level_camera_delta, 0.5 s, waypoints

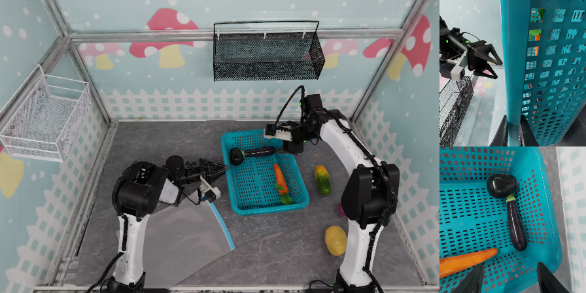R 210 730 599, -48 82 31, 8 -32 95, 59. L 16 785 526, 97 0 23, 0 100 -1, 12. Camera 887, 0 78 63, 100 0 0

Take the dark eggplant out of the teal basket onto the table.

R469510509506479499498 L500500500500500500490
